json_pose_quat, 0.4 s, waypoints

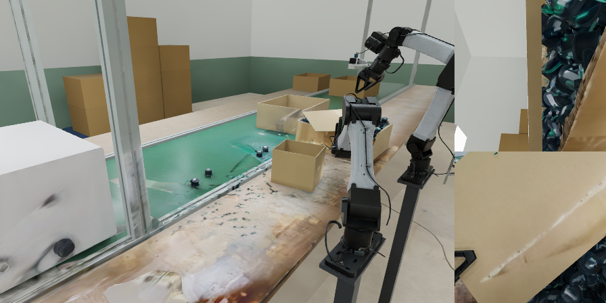R 278 -353 316, 47 2 -88, 2 -100 -1, 95. L 294 -254 154, 40 -91 5, -1 -6 -100, 4. Camera -184 967 513, 65 -67 -36, -72 -69 0
{"right": {"position": [0.278, -0.353, 0.316], "rotation": [0.007, -0.971, -0.006, -0.240], "gripper": 0.095}, "left": {"position": [0.294, -0.254, 0.154], "rotation": [0.138, -0.153, 0.671, -0.712], "gripper": 0.004}}

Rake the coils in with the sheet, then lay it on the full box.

{"left": {"position": [0.288, -0.269, 0.160], "rotation": [0.113, -0.135, 0.679, -0.713], "gripper": 0.000}}
